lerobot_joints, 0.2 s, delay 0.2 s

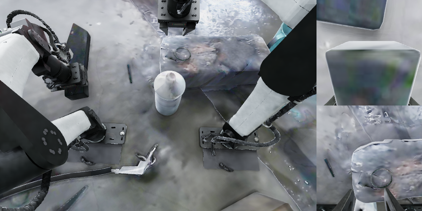R joints 38 102 99 -80 6 38, 287 -27 185, 16 0 -99, 0 -100 0, 46. L joints 30 63 37 -56 3 15, 163 313 57, 15 3 -99, 25 -97 1, 65. Camera -78 4 547, 33 3 -94, 4 -100 -1
{"right_j1.pos": 37.7, "right_j2.pos": 101.6, "right_j3.pos": 99.3, "right_j4.pos": -80.3, "right_j5.pos": 5.7, "right_j6.pos": 37.6, "right_grip.pos": 49, "left_j1.pos": 29.8, "left_j2.pos": 63.4, "left_j3.pos": 37.1, "left_j4.pos": -55.5, "left_j5.pos": 2.7, "left_j6.pos": 15.0, "left_grip.pos": 69}

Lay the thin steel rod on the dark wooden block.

{"right_j1.pos": 46.5, "right_j2.pos": 111.1, "right_j3.pos": 107.3, "right_j4.pos": -82.7, "right_j5.pos": 3.3, "right_j6.pos": 41.2, "right_grip.pos": 48, "left_j1.pos": 29.8, "left_j2.pos": 63.4, "left_j3.pos": 37.1, "left_j4.pos": -55.5, "left_j5.pos": 2.7, "left_j6.pos": 15.0, "left_grip.pos": 52}
